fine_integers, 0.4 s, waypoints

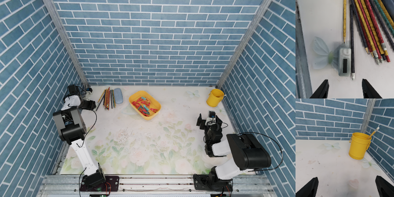R 360 -341 121, 96 -24 -12, -22 -96 14, 92. L 476 460 66, 48 -11 -87, -20 -98 1, 54. Camera -132 66 881, 64 -2 -77, 0 -100 2
35993,-34140,12052,21735,-1065,18930,9220,47629,46041,6613,29655,-2913,7837,5444

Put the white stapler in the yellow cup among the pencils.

35994,-34140,12054,21734,-1065,18931,9220,47506,46303,6281,29685,-2924,7567,5436
